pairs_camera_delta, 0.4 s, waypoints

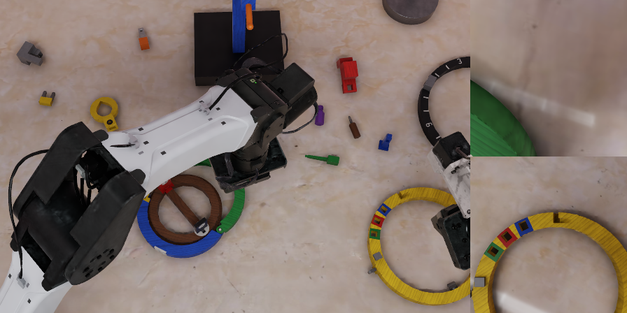R 278 82 739, -19 0 98, 90 -39 17, 24. L 16 33 885, -1 39 92, 93 -32 15, 0. Camera 845, 0 -39 -92

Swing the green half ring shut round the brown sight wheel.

R: position x=+0 y=+0 z=+0 grip=-1 | L: position x=-7 y=-3 z=+1 rotation rx=+0.4 ry=-1.2 rz=-4.2
